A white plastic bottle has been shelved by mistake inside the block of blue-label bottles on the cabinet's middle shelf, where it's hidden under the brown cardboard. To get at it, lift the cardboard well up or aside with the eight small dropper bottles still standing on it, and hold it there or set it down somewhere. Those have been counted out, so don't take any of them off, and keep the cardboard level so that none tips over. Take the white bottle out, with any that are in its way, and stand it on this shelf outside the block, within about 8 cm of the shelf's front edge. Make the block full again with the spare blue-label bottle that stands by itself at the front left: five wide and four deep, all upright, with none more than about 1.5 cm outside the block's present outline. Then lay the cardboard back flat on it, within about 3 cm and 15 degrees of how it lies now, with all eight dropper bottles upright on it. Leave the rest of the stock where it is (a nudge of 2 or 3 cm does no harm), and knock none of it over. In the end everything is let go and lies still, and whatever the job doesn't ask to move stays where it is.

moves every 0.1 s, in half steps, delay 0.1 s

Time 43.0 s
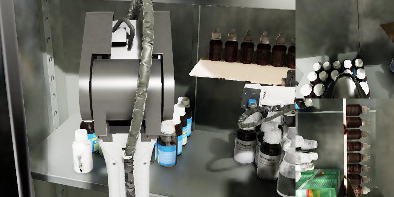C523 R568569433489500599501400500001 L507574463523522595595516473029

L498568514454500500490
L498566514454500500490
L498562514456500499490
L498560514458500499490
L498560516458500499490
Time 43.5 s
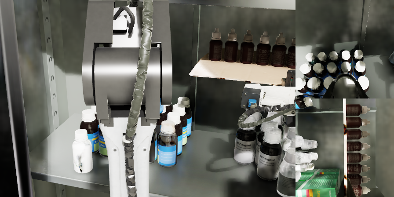C523 R568569433489500599501400500001 L506581468523541588595511471029

L498564516464500498490
L498566514468500498490
L497574510469500498490
L497576510469500498490
L497574510471500497490
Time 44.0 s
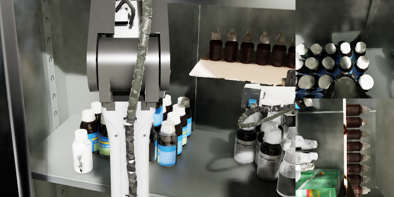C523 R568569433489500599501400500001 L506589472523554581595506470029

L497568508472500499490
L498552504478500499490
L498546502480500498490
L498544500482500498490
L498544502482500498490
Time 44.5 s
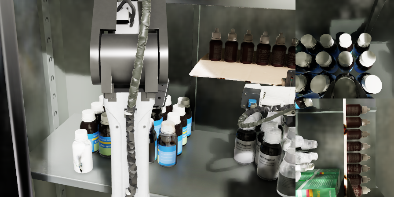C523 R568569433489500599501400500001 L506598475523562575595503469029

L498546500482500498490
L498540498482500498490
L498536498484500498490
L498536500484500498490
L498538500484500498490
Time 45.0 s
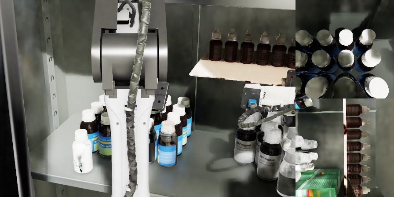C523 R568569433489500599501400500001 L506601476523565573595501469029

L498538498484500498490
L498532496486500498490
L497526494488500497490
L499524494488500499490
L497522494488500499490
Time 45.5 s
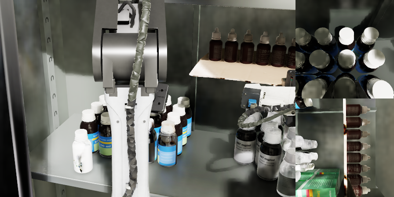C523 R568569433489500599501400500001 L506603477523566572595501469029

L497522494488500497490
L499522492490500499490
L501518490492500499490
L501510494
L500506496
